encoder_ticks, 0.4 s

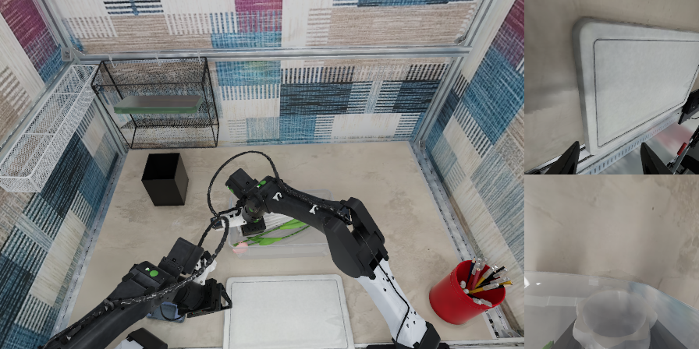R joints 46 136 115 -49 -3 -59, 368 91 35, 18 27 -95, 94 24 24, 54. L joints -30 53 30 -49 27 -34, 116 147 78, -2 -53 -85, 1 -85 53, 53. Camera -117 30 872, 63 0 -77, -2 -100 -2
2570,3597,3352,1493,2016,1375,54,1703,2656,2387,1496,2356,1656,53

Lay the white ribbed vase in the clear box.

2549,3586,3303,1553,1937,1371,70,1703,2656,2387,1496,2356,1656,53
